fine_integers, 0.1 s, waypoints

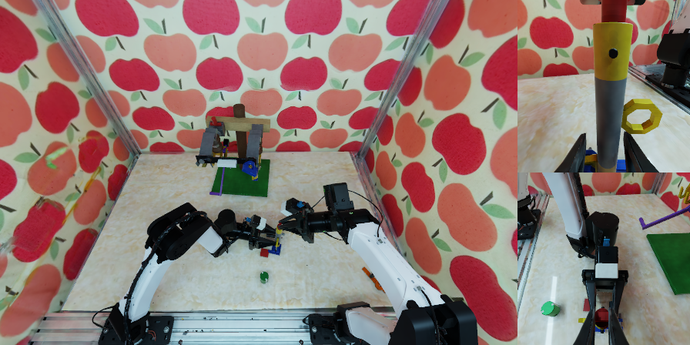R 247 -130 187, 18 85 -49, 98 -18 3, 13. L 257 -113 68, -19 -98 0, -98 19 -2, 37. Camera -59 -56 798, 65 0 -76, 0 -100 0
24668,-13014,18679,-17416,-14739,-10477,1294,25670,-11335,6758,10512,-13078,10839,3705

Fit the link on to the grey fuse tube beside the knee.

24699,-12808,17674,-17481,-14702,-10257,0,25678,-11295,6791,10490,-13100,10762,3690
